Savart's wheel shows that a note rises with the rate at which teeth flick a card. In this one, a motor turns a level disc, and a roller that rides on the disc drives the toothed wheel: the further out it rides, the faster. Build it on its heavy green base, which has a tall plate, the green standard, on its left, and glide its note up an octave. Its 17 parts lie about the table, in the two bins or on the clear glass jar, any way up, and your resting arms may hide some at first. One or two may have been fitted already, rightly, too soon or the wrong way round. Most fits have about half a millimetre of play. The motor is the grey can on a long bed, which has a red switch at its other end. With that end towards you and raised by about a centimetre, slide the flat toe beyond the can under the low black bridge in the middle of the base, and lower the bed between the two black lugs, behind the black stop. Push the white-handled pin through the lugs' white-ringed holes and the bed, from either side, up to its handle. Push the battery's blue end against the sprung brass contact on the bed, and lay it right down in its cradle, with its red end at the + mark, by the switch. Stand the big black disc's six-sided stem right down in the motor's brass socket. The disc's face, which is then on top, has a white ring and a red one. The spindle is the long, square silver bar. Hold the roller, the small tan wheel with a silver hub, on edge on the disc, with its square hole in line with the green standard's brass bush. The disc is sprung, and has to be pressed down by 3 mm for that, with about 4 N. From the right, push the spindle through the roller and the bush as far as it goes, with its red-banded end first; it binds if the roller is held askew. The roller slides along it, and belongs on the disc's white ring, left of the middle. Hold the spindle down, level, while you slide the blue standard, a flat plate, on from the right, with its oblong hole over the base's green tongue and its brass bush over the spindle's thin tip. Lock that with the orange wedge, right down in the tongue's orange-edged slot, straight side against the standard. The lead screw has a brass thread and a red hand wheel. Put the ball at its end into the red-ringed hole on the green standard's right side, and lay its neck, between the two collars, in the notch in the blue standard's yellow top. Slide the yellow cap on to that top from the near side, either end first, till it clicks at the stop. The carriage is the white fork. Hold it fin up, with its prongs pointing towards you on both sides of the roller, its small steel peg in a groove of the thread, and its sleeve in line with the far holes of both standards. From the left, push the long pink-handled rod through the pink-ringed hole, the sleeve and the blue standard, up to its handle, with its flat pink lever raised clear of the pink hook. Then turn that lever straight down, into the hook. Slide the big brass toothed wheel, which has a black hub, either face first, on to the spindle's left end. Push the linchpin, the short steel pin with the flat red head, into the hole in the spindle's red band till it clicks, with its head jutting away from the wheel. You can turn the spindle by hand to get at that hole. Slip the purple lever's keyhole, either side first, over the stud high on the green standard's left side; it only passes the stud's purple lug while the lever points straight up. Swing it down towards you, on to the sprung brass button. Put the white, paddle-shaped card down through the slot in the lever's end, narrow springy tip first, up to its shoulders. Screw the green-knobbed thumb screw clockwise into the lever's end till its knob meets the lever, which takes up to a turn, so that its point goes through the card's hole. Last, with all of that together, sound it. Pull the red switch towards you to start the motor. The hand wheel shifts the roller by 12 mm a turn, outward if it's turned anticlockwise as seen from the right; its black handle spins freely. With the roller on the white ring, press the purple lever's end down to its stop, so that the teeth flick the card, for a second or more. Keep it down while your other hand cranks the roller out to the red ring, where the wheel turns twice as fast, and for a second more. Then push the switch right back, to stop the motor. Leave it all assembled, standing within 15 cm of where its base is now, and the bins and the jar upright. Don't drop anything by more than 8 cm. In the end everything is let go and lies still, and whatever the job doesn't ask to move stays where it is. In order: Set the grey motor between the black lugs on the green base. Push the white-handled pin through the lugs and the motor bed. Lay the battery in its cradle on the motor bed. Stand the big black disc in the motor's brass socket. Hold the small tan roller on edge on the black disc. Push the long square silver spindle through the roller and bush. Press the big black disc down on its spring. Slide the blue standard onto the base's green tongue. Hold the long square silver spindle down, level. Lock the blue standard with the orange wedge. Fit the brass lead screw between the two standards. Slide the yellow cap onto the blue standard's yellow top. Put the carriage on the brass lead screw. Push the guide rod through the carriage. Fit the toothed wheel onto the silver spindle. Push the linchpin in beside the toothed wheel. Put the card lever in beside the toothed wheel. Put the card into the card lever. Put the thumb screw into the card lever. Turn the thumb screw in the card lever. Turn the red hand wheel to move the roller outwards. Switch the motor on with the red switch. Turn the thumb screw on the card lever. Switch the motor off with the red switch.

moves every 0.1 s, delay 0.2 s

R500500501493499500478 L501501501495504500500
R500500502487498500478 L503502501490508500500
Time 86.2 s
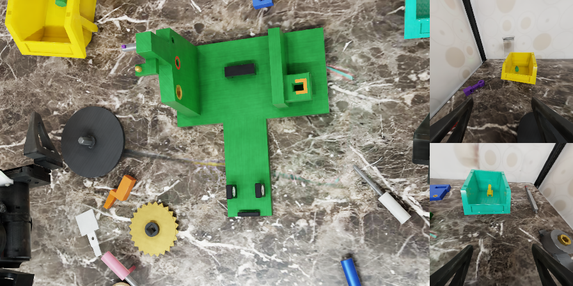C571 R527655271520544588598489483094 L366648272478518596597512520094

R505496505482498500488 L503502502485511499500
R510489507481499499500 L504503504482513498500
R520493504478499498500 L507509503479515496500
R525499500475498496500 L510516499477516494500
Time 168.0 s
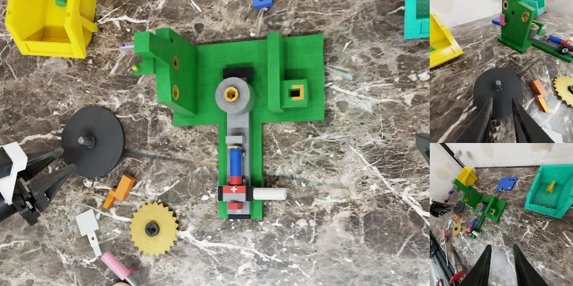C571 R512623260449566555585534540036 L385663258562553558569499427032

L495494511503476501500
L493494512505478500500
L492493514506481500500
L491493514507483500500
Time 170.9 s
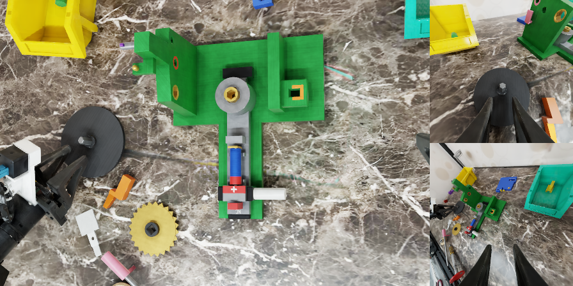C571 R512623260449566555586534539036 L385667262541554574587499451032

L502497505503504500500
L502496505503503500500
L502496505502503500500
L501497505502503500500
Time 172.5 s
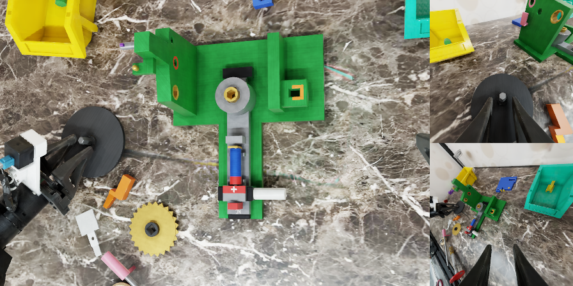C571 R512623260449566555586534539036 L388667265546551572584501445032

L502504506
L501504506499497500500
L500503505499497500500
L499501504499497500500
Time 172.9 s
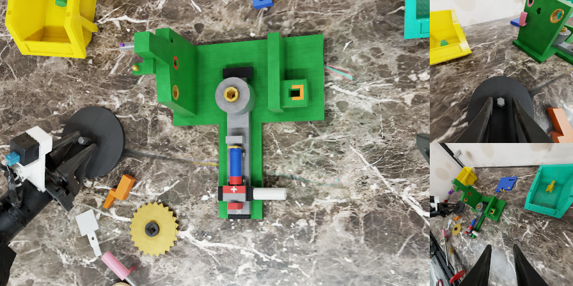C571 R512623260449566555586534539036 L389668267547551572583501444032

L499501502499497500500
L499501502499497500500
L499502501499497500500
L499502501499497500500
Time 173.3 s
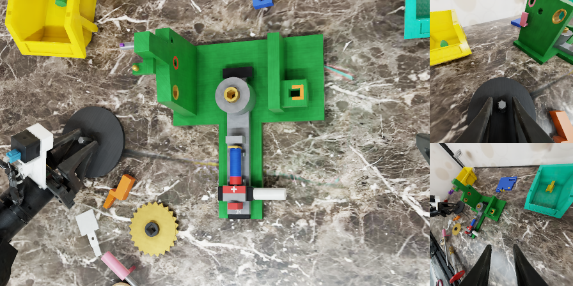C571 R512623260449566555586534539036 L389668267547551572583501445032

L499502500
L499502500
L500502499
L500502499
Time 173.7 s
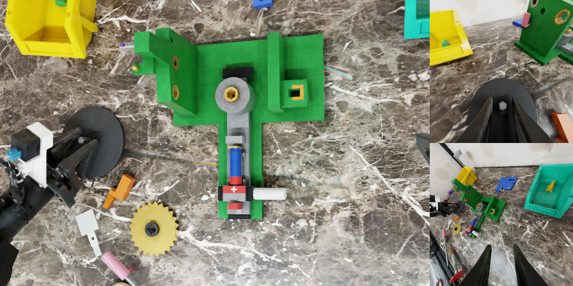C571 R512623260449566555586534539036 L389668268546551573584501446032

L500502498
L500502498
L500501498
L500501498499500500468
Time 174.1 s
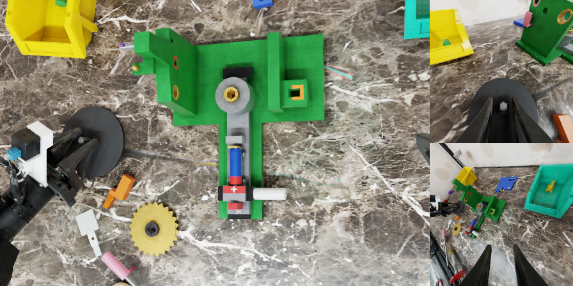C571 R512623260449566555586534539036 L389668268545551573585501447032

L500501498499500500468
L500501498499500500487
L501501498499501500490
L501501498499501500490
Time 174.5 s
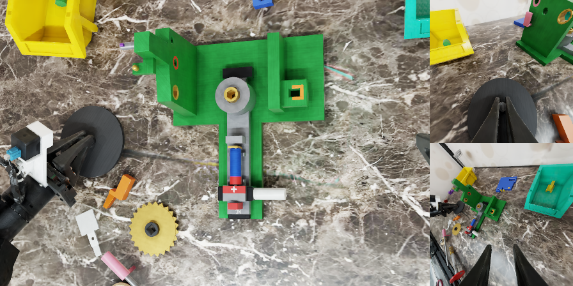C571 R512623260449566555586534539036 L389668268545551573585501447011

L501501498499501500490
L501501498
L501501498
L501501498
L501501498
L501501498
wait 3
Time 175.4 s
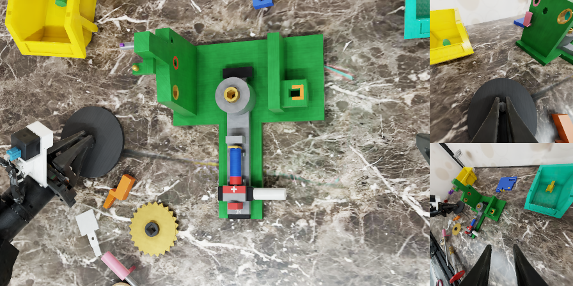C571 R512623260449566555586534539036 L389668268545551573585501447011

hold
R492494504505502501500 L501492499
R483489508510503501500 L501483500
R473480509516500502500 L500475501
R467470511520496503500 L499468505
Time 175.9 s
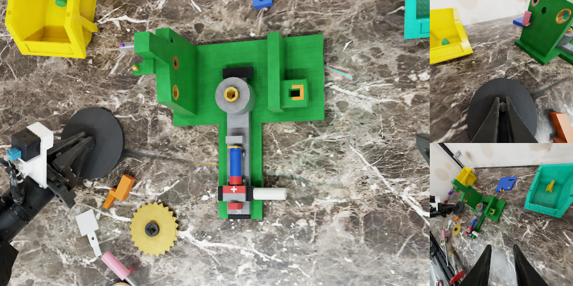C571 R512623260449566555586534539036 L389668267546553572584500447011

R467464511522493504500 L505463508509504503490
R467464509522491505500 L511462507513509505490
R466464504522489505500 L515461508518512506490
R465464499522487506500 L518458510521514506490
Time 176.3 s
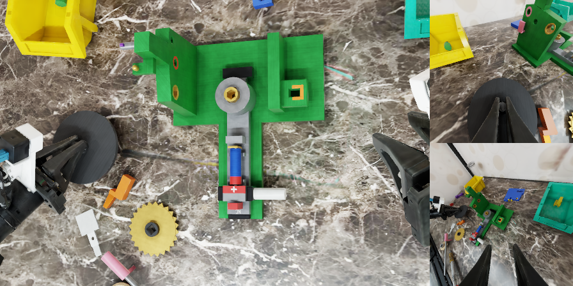C571 R501617260445556562583529548036 L390662265546554570584500445011

R464462494522485506500 L518453512525514506490
R463460491522485507500 L518449513527514507490
R464460487522484507500 L518445513529514507490
R464461484522484507500 L519442514531514506490
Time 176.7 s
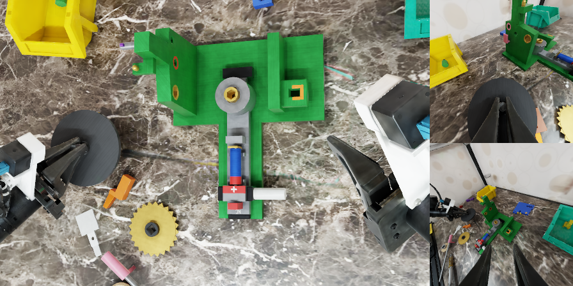C571 R490608259434540563574521564036 L396654264554547569574511434011

R467462481522484508500 L519441513532513506490
R467463479522484508500 L520441511532513506490
R469463476522484508500 L520440509533513506490
R470462474522484508500 L520438508533512506490
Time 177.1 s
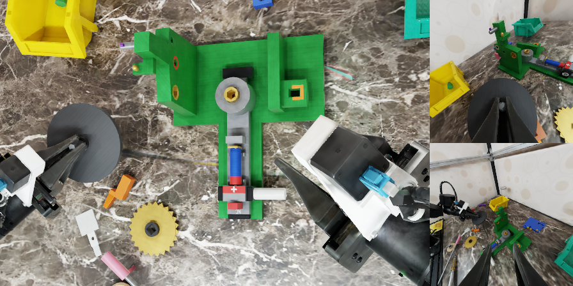C571 R481601254424527559564513576036 L401646265561538569565525429011

R472462471522485509500 L520438506534512506490
R474463469522485509500 L520439504534512505490
R475465468522486510500 L520439502534512505490
R477466468522487510500 L520440501533511505490
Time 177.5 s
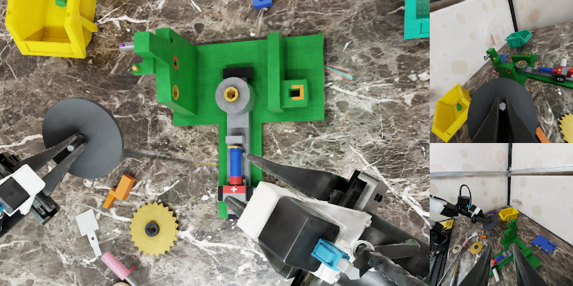C571 R473593246414512550551501586036 L407636264569527567554543428011

R478469471522491512500 L520439498534511504490
R479471475522495514500 L520439496534510504490
R481476485517498511500 L519440494534510504490
R485479496512501509500 L520440493534510504490
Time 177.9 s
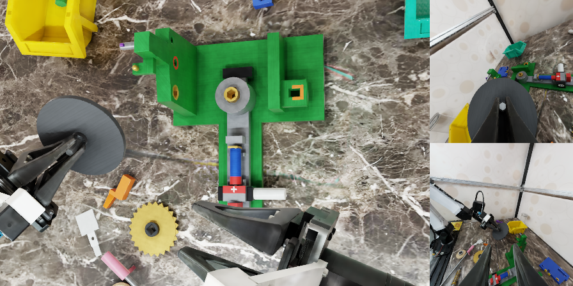C571 R465588236408497539539489592036 L413626262576516563543559432011

R492481504508503506500 L519440492534510503490
R496488507505504504500 L519442490534509502490
R499491507503504503500 L519444488534509502490
R499491505503503503500 L519444486534509501490
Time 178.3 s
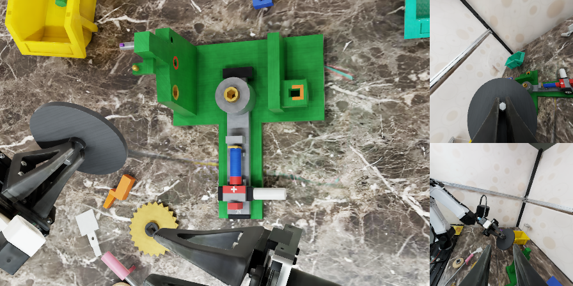C571 R460585232407488535536482591036 L420616259583506555533575442011

R499492504503502502500 L519442485534509501490
R498493504502502502500 L518442484534508500490
R498494503 L518444482534508500490
R499495503 L518446481534508499490
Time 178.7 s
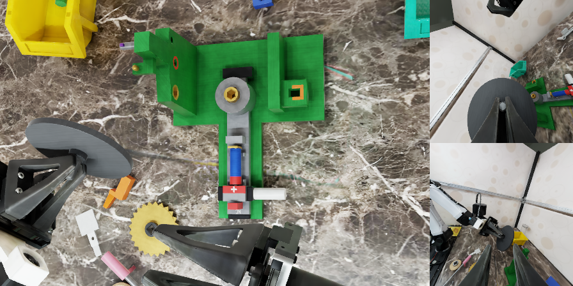C571 R460584233408486536538481590036 L427605253590495544525588459011

R500494501 L518448481533508498490
R500494501 L517449481532507497490
R500496500 L511457486527504497490
R500498500 L509462488524503496490
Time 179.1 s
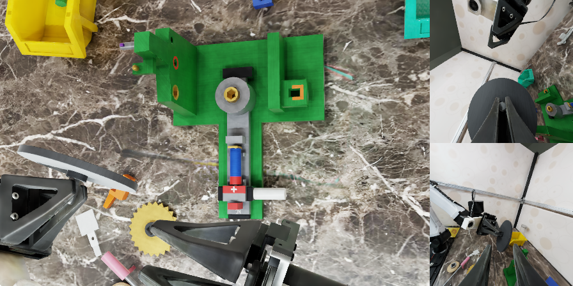C571 R460583234408486537540481590036 L433597247594488532521595475011

L508466490521502496490
L509466490520502496490
L508468492519502496490
L504472496515500495490
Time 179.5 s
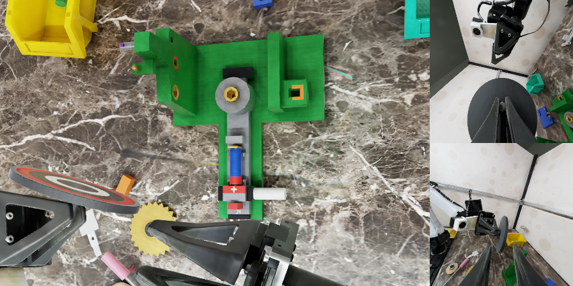C571 R460582234409485537540480589036 L436591243596483524520597489011

L503475498514500495490
L503476497514500494490
L504475496514501494490
L504474495515501494490
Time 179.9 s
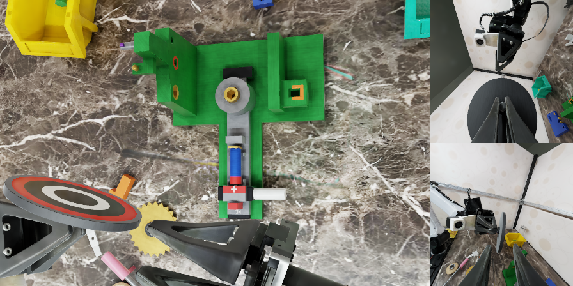C571 R460582234409485537540480589036 L438588240596480519521598497011

L503473495515501493490
L502475496514500493490
L500477498511499494490
L499479499509499495490
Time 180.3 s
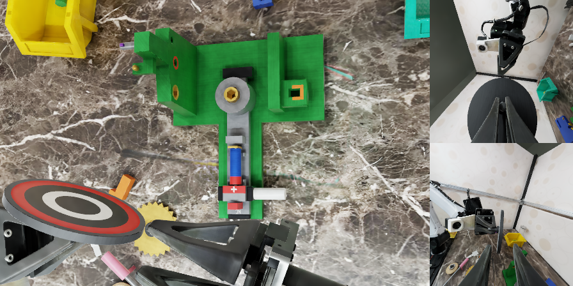C571 R460582234409485537540480589036 L440586239596477514522597503011

L499480500508498495490
L499481501507498495490
L499481501507498495490
L499484502506498495490
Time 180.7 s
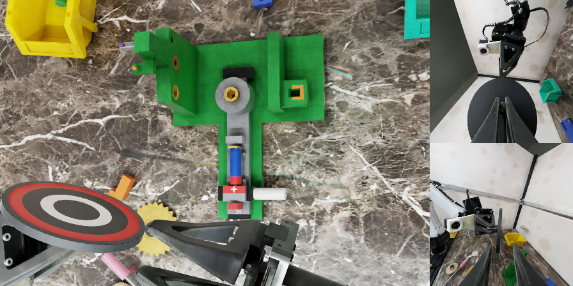C571 R460582234409485537540480589036 L440585238596476512523597507011

L499489502503498496490
L499494503501498497490
L499497502
L499499502
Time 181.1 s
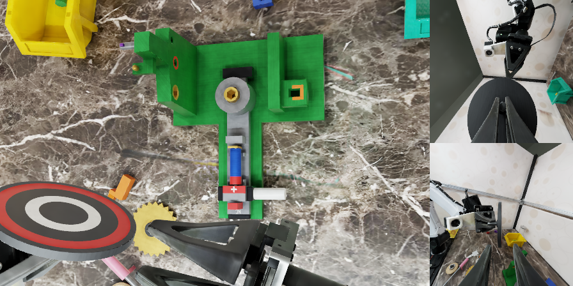C571 R460582234409485537540480589036 L440581238595472511527595513011

hold
hold
hold
hold
